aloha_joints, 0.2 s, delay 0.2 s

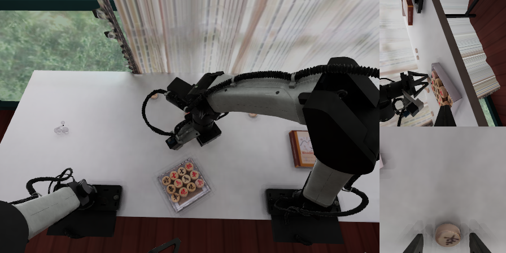R joints 56 112 74 -52 0 -67, 195 -24 19, 0 0 -100, 84 54 -1, 49. L joints -142 108 56 -57 -61 -21, -105 41 66, 67 -59 -46, -34 31 -89, 0. Camera -38 2 614, 41 2 -91, 2 -100 -1
[-2.475, 1.890, 0.976, -0.994, -1.063, -0.369, 0.00, 0.974, 1.951, 1.288, -0.913, 0.002, -1.171, 0.52]

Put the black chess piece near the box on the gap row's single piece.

[-2.475, 1.890, 0.973, -0.994, -1.063, -0.369, 0.00, 0.973, 1.949, 1.286, -0.908, 0.002, -1.172, 0.19]
